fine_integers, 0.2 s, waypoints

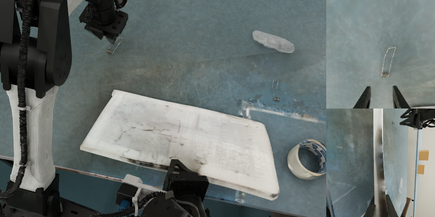R 156 4 135, 74 40 -54, 57 5 82, 12. L 448 285 55, 5 5 -100, -5 -100 -5, 32. Camera -2 -2 719, 42 11 -90, 33 -94 4
15634,395,13476,14879,19549,12256,1195,44764,28477,5548,-30895,807,-809,3188

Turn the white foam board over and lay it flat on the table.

15642,389,13476,14861,19571,12269,848,43985,28010,4321,-31356,930,-58,3166
